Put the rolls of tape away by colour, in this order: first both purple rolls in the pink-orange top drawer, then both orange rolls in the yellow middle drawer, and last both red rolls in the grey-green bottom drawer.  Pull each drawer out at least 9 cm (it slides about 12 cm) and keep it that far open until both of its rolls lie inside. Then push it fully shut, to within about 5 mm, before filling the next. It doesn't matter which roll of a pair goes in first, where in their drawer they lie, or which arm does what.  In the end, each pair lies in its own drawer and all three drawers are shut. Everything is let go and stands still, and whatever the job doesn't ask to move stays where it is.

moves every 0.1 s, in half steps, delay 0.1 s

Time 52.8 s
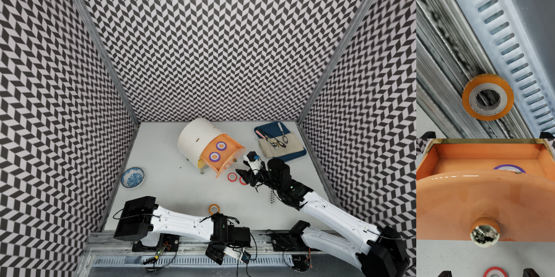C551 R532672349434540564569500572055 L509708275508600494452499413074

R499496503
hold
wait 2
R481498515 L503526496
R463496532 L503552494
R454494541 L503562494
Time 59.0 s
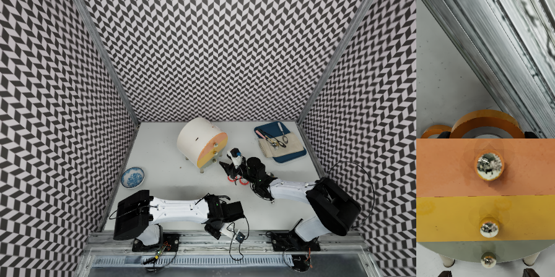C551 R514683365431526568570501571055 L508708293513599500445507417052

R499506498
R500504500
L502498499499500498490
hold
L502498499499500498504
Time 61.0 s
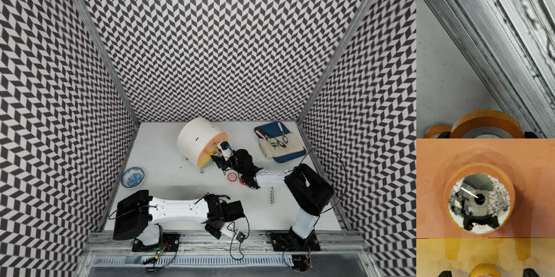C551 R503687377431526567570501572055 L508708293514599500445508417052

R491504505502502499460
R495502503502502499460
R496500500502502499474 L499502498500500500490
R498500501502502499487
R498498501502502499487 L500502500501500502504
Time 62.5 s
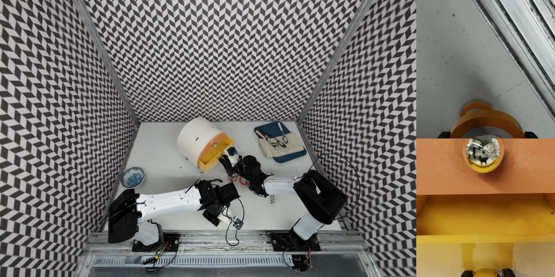C551 R513687367431526567570501571024 L508696305525597500443515419052

R551502448 L498434538500522479500
R547502453 L499444530497520483500
R542502456 L495440537500518484490
R539502460 L493438533498520485490
R533502468 L495450524499518489504
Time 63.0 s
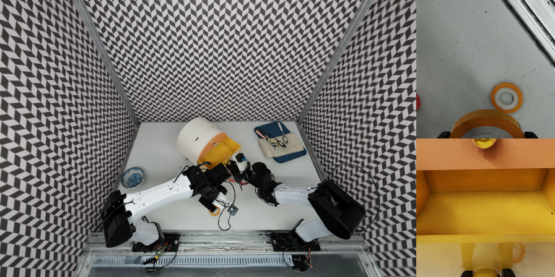C551 R521687360431526567570501571024 L507686313535594499439522424052

R527502474 L491450530500516491500
R522502478 L489454529500516496490
R521502479 L487450542500514500490
R517502481 L484454553502512503504
R513502486 L483466555500512512500
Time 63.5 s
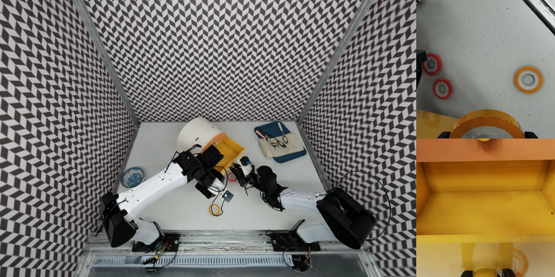C551 R525687356431526567570501572024 L506671325542591501437530428052

R510502490 L478476556500510516500
R510502490502500499529 L479484562501508522490
R510502490502500499529 L480492566501506527490
R509502491500500500519 L481504572504504532504
R508500489 L483514576505502534500
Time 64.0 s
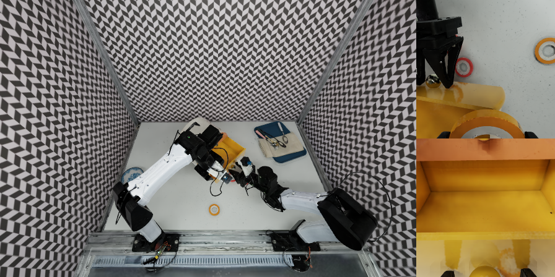C551 R525688356431526567570501572051 L505664339536593505433529432052

R514500483 L485524575503500535490
R523498476 L488530573503500535490
R541500463499502498500 L491534567503500530504
R556504453496502497500 L493536557502500529500
R570518457492504493500 L494538542499500523500
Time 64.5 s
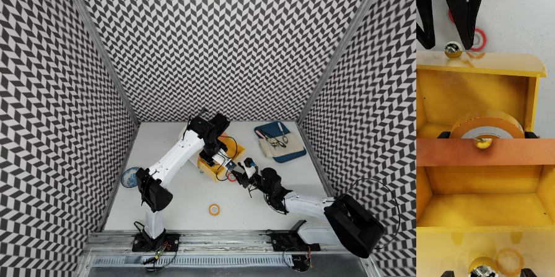C551 R529685354431523569570500571051 L506666353524597509430524433052

R575532465487504493500 L496540534497498520490
R570544475483504491500 L497544523497498515490
R562552475481502490500 L500546516498498513504
R550550475483498491500 L501546513497500511500
R544546476484498493500 L502546512496500509500
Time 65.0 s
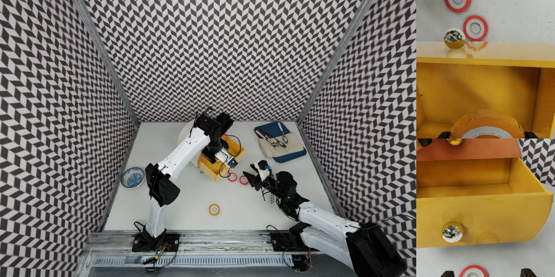C551 R543684351435524573575500566051 L507669357517598510429519433052

R535544476485496494500 L504544511498500508490
R519536476488494495500 L503542510497500506490
R514534476488494495500 L502540508497500506504
R513532479488496495500 L502532508497500506500
R519530480489498497500 L502528508497500506500
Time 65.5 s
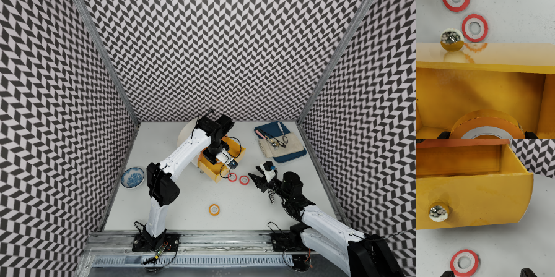C551 R549686350436527572575501566051 L508673358517598510429519433052

R514530481489498497500 L501528506497500506490
R514532481489498497500 L501528506497500506490
R514532481489498497500 L500528504497500506504
R517532481491498496500 L500528504497500506500
R510528481491498496500 L499530503496500509500
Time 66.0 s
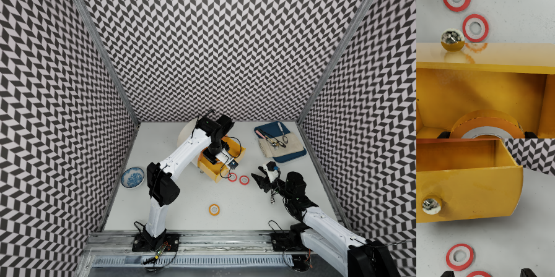C551 R553687350437528573576502565051 L508673358517598510429519433052

R503526480492496498500 L499528503496500509490
R499526482492496498500 L497528504496500509490
R500526484490498499500 L498526505497498506504
R501526486490498499500 L498526505497498506500
R501526486492500498500 L498526505497500506500
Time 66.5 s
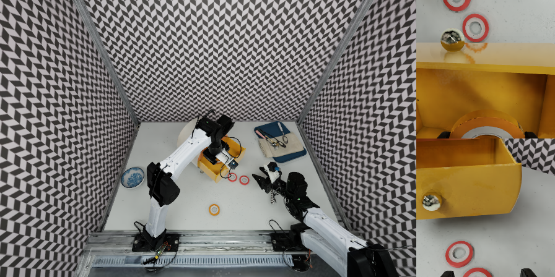C551 R553687349437528572575501566051 L508673358517598510429519433052

R501524486492500498500 L497528504497500506490
R501524486492500498500 L497528504495500507490
R502524487492500498500 L499526503495500507504
R502524487492500498500 L499524503497500506500
R502524487492500498500 L500522504497500506500
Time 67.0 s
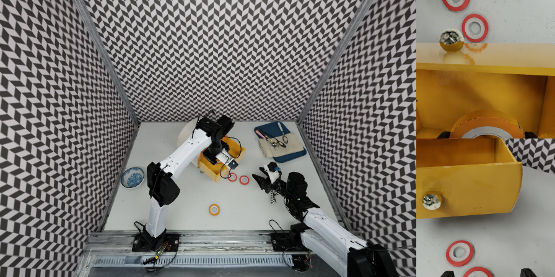C551 R553687349436528572575502566051 L508674358517598510429519433052

R502524487492500498500 L500522504497500506490
R502524487492500498500 L500522504497500506490
R502524487492500498500 L500522504497500506504
R502524487493500499500 L500522504497500506500
R500522488493500499500 L498520505498500505500
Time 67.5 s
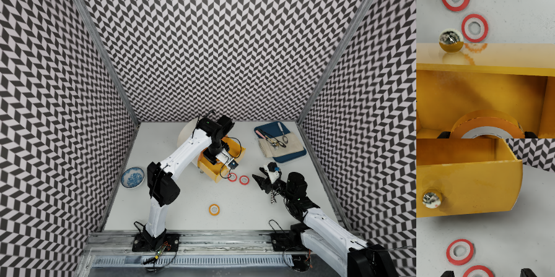C551 R553688348437530571575502566051 L508674358516598509429518433052

R500514491 L498518505498500505490
R500506496 L498516505
R500506496 L497516504498500505504
R500506496 L497516504
R500506496 L497516504
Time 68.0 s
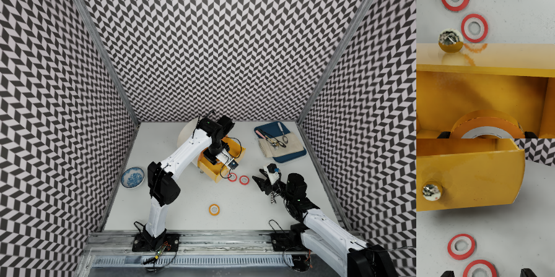C551 R553690348437531571575503566051 L508674359516598509429518433052

R501506497 L497516504498500505490
R500506496 L497516504
R500506496 L499516503498500505504
R500506496 L499514503
R500506496 L499508503
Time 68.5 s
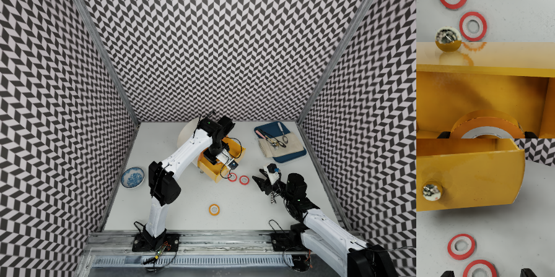C551 R553690348437531571575503566051 L508676359515599509428517432052

R500506496 L500504500500498500490
R500506496
R500504496 L500502500500500500504
R499504498
hold
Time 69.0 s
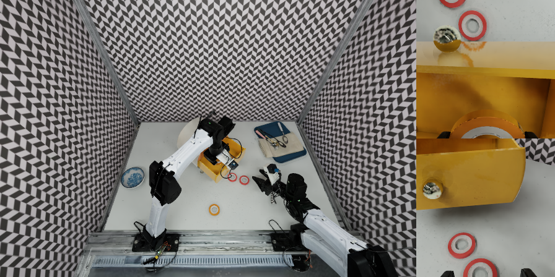C551 R554690348437531571575503566051 L508676359514599509428517432052

L499502498498500501490
hold
L502510499498500501504
L505520502
L514540504
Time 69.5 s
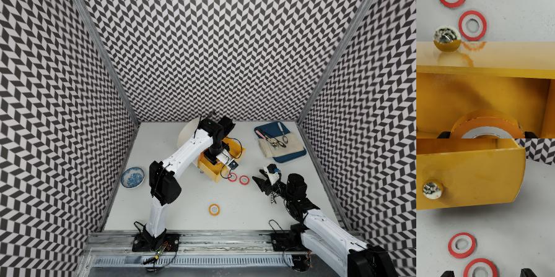C551 R554690348437531571575503566051 L508677360514599509428517432052

L520556507498500501490
L525562511
L527560512502500499504
L525544511
L521532509
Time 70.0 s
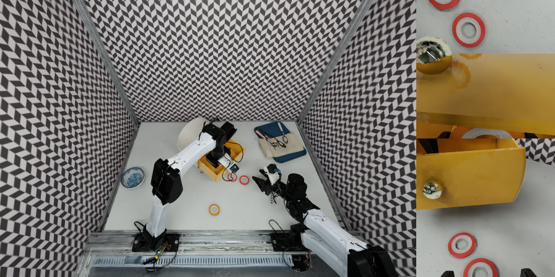C551 R554690347437531571575503566051 L510688360513599508427514433052

L517516506503498496514
L511510503501498497511
L507508501500498500507
L503508498
L503510496
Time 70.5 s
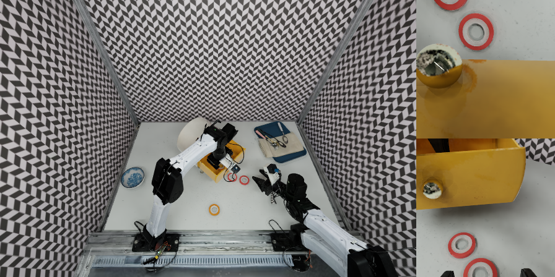C551 R554690347437531571575503566051 L512689362514598510428517433063

L503508496
L499498494
L495488491
L490472490
L483458486
L479442487
L475434484
L471426482499502498500
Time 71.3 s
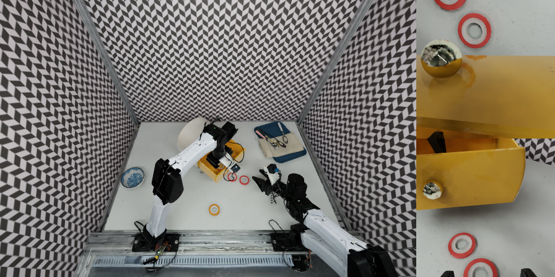C551 R554690348437531571575503566051 L511684361514599509428516433063

L468422479
L465424467499512494500
L464422451499520487500
L473434426500530479500
L478446407502536474500
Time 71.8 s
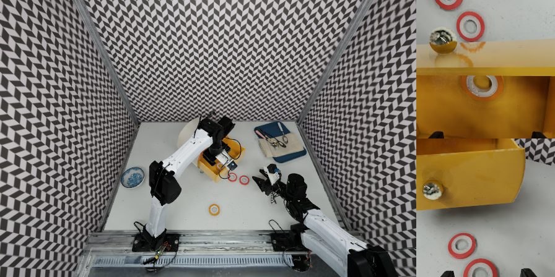C551 R554690348437531571575503566051 L506674357516598508424518438063

L493470401502538471505
L508488408506538469505
L520502413507536471507
L525510417508534473500
L522514424507526480505
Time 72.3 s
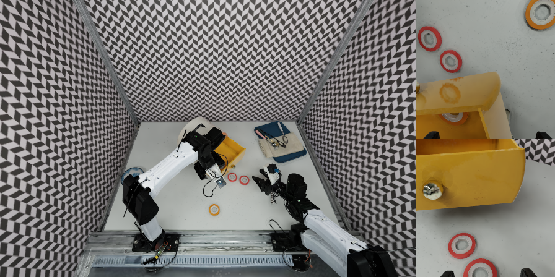C551 R554690348437531571575503566051 L502676338527596503415525454071

L519518428507518487500
L517526431504508495500
L511534434503500505500
L503542443502490515500
L497546449501482522500
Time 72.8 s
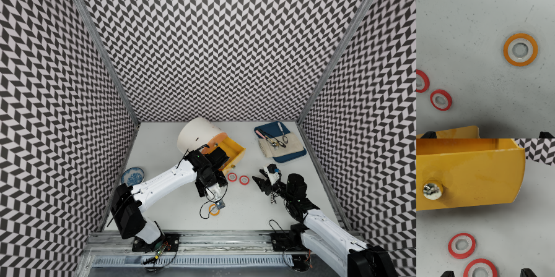C551 R554690348437531571575503566051 L504684323525597500410523463074

L491552459500476525500
L487562464498474529500
L486566476496474530500
L489566483497478527500
L491540491498482517500
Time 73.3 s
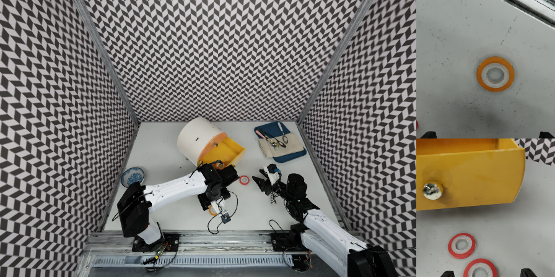C551 R554690348437531571575503566051 L503695315507600500411506455074

L493532495500488512500
L495528496500490509500
L495526496499494507500
L495528496498496505500
L496526497
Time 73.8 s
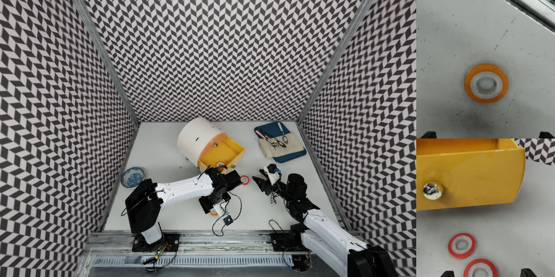C551 R554690348437531571575503566051 L502702314500600499413499450074

L498524497
L498522497
L499520498
L498520497
L498520497
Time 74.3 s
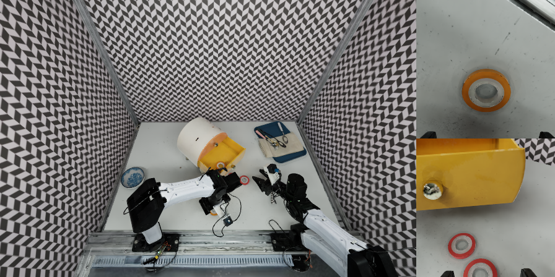C551 R554690348437531571575503566051 L503706314500600499413500450074

L496518497
L496514497
L496510497
L495506496
L495506496
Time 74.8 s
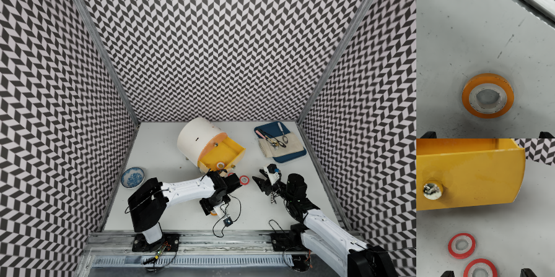C551 R554690348437531571575503566051 L503708314500600499413500450074

L493504495
L493504495
L493504495
L493504495
L493504495
L493504495
L493504495
L493504495
L493504495
L495502496
L496502497
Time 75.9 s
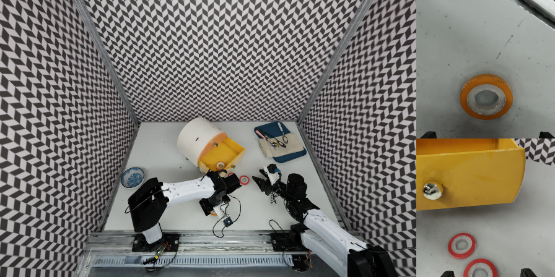C551 R554690348437531571575503566051 L502708314500600499414499449074

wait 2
L499508498
L499518498
L501536497
L503552496
L506550499
L513542502
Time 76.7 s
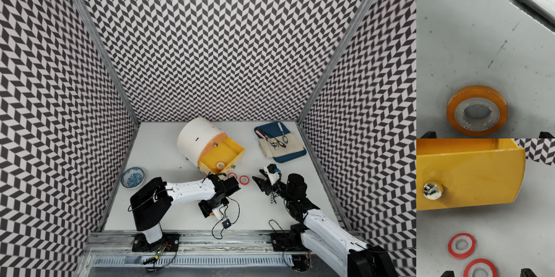C551 R554690348437531571575503566051 L500716313497600497414496449074

L517528506
L516522507504500495500
L511518503
L508514502
L505512502
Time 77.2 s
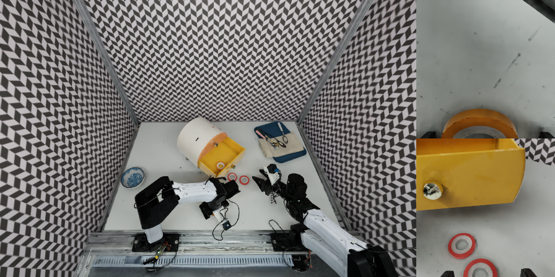C551 R554690348437531571575503566051 L502720313498600499414497449074

L505512502
L505512502501500497471
L505512502501500497471
L499512498498500501485
L496512497498500501492
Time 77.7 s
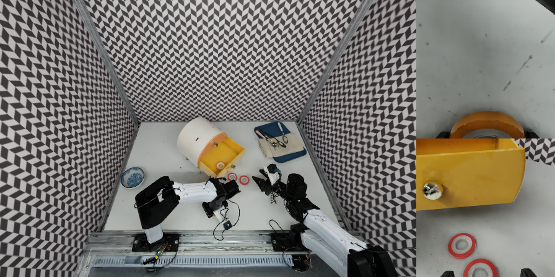C551 R554690348437531571575503566051 L503721314500600500414500449054

L496512497498500501492
L496512497498500501492
L496500497
L496488497
L502454499499498498490
L505422502501496493490
L524384514504490479490
L541358525507484464490
L548352533506482458490
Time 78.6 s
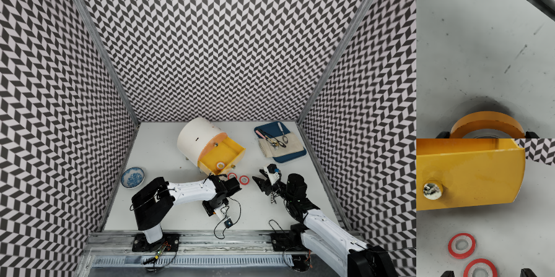C551 R554690348437531571575503566051 L506709316506600503416506447054

L546358534502478455490
L544362537502478458490
L542360538502480458490
L540362547503484464490
L535366551504486470490
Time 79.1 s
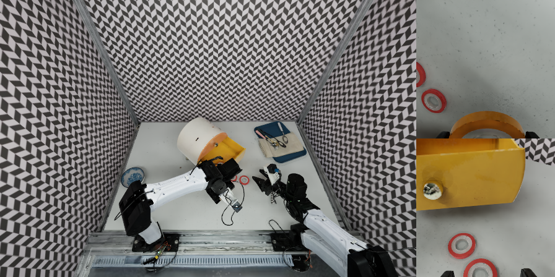C551 R554690348437531571575503566051 L515686325528595510427528437054

L525384553504490479490
L520410553503492489490
L511440556500494500490
L507450562501498506490
L500460571505500509490
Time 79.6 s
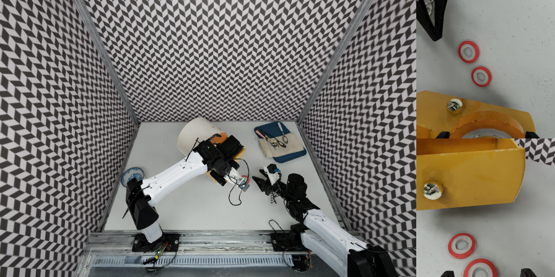C551 R554690348437531571575503566051 L520668338534593516435535433054

L496466575509502511490
L489480579510502513490
L488490582510504515490
L486502578508506518490
L487510576506508519490
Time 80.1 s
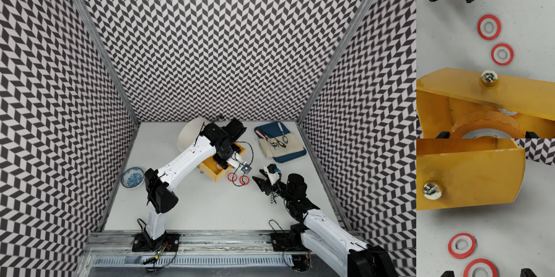C551 R554690348437531571575503566051 L520665355527594520433533434054

L488516564505508518490
L486520553504508516490
L485510531503508510490
L490508524503506505490
L494510522504506503490
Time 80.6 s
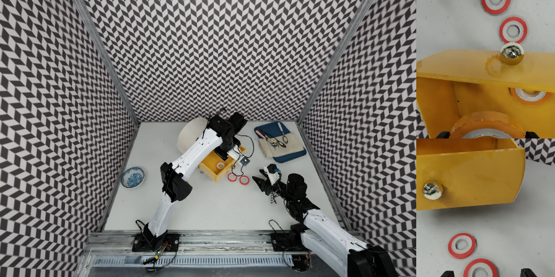C551 R554690348437531571575503566051 L520670365519596521428528436054

L497506520
L499516519
L501522518
L503522517
L504508519505502497490
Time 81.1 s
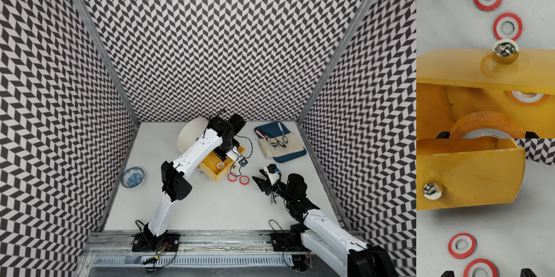C551 R554690348437531571575503566051 L519675365516597518426524437054

L504500520507500496490
L504498520509500495490
L503500517507500496490
L502500515507500496490
L502488515508500493490
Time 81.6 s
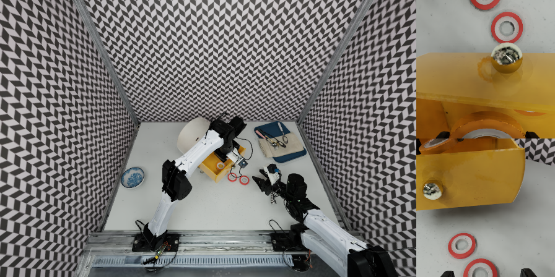C551 R554690348437531571575503566051 L519679366515597518426523437054

L502484515508502493490
L501478513508502493490
L500476512508500493490
L500476512508500493490
L500476512508500493490
L499476510508502493490
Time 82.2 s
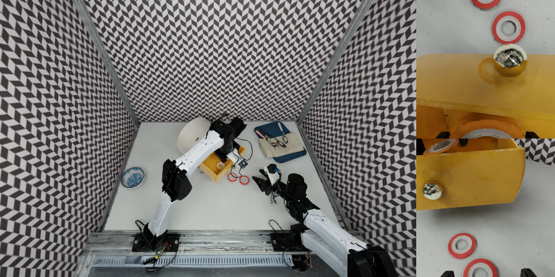C551 R554690348437531571575503566051 L520680367516597519426524437054

L499476510506502494490
L498476508506502494490
L499474510506500494490
L499474510508500493490
L500474509508500493490
L500474509506502494490
L498474508506502494490
L498474508506502494490
L499474510508500493490
L499474510508500493490
L499474510506500494490
L498474508506502494490
L498474508506502494490
L500474509508500493490
L499474510508500493490
L499474510506500494490
L498474508506502494490
L498474508506502494490
L500474509508500493490
L500482512508500493490
L502490515506500494490
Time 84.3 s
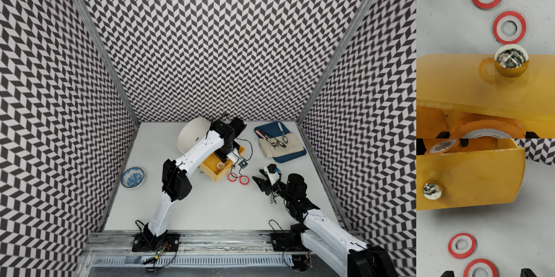C551 R554690348437531571575503566051 L520680367516597519426524437054

L503506521506500494490
L507514528508502493490
L508528530508502493490
L509528529508502493490
L511516528509502491490
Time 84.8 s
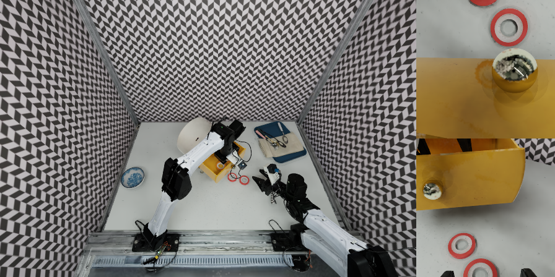C551 R554690348437531571575503566051 L520688369514597517426522436054

L512504525509502491490
L510494522509502491514
L507488517507502492509
L505488513506502494506
L504486511506502494500
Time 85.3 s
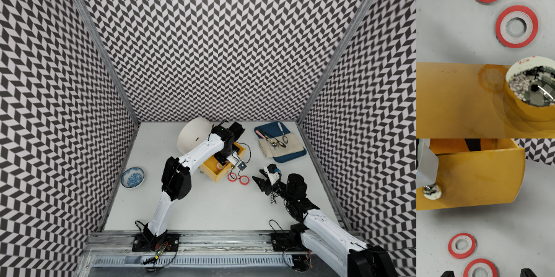C551 R554690348437531571575503566051 L521691370516597519427525437063

L503486510504502495500
L503486510504502495500
L501486511504502495500
L499474507504502495500
L500464504504502495500
L497442499504502495500
L495422496506502494500
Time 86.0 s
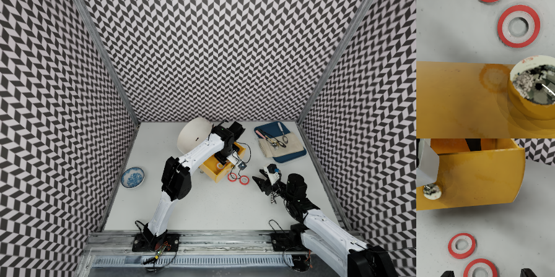C551 R554690348437531571575503566051 L521689371517597520427526437063

L491410489504502495500
L486408478
R490498499502502499500 L470418466503502496500
R477496497503506501500 L454438455502504499500
R452490492505512502500 L441456439499506498500
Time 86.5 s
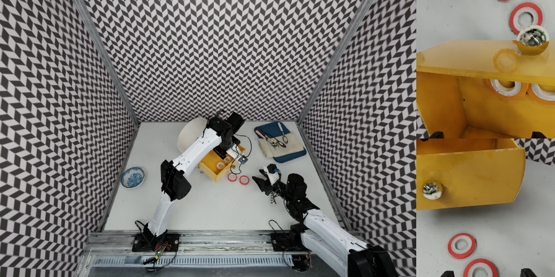C551 R552690347437531571575502566051 L518676368518596522427528437063

R439486488506520503500 L439438440507508492500
R435480498509528504500 L445432442515506485506
R442476511512538505500 L453436444518506483506
R454476541510540506500 L456452446523502483506
R456460565514538508500 L459464452526498485500
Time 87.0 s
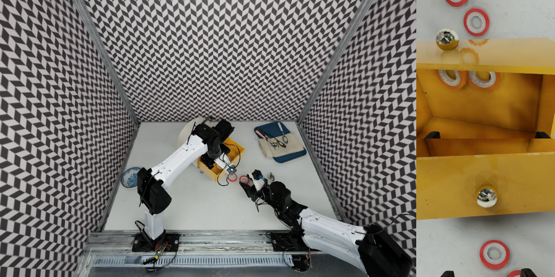C551 R535694341440535572577499564051 L504670353518596522426528439069

R458442581518530515500 L463472459528494489505
R452438579517520518500 L468468467531490490500
R451446564514512517500 L474470478530488488500
R452454554510506515500 L475474484528488489500
R450462553510504513500 L479474491525488491500
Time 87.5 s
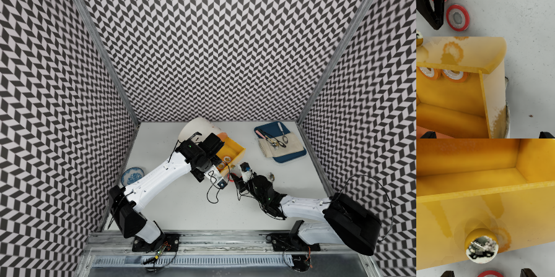C551 R528691353449531580584497554051 L496670343518593532427534440074

R443466557508502510500 L483472494522490490500
R435470564508502510500 L486474496520492491500
R430468568508502510500 L485476494517492490500
R433470565508502510500 L489474497517494490500
R441470558507502508500 L493474499515494490500
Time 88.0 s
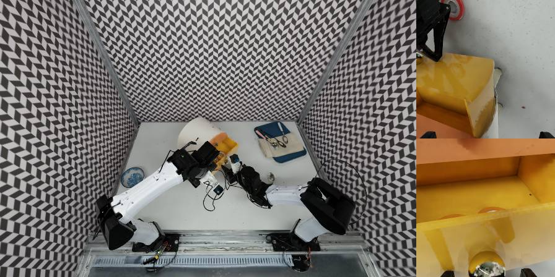C551 R515690366450530581584498554051 L491670339516590540430539440074

R453472547505502509500 L497474502513496490500
R463476541504502507500 L499476503511498491500
R470484533 L501476502511498491500
R473490529 L501476502509498491500
R479492521 L501476502509498491500
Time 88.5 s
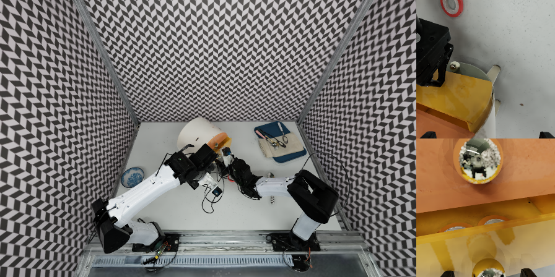C551 R508688372449527582584499553051 L490670338516589542430540441074

R481492520 L502476503509498491500
R483494519 L502478503509498491500
R481494520 L502478503509498491500
R483494519 L502478503509500491500
R482494517 L502476503509500491500
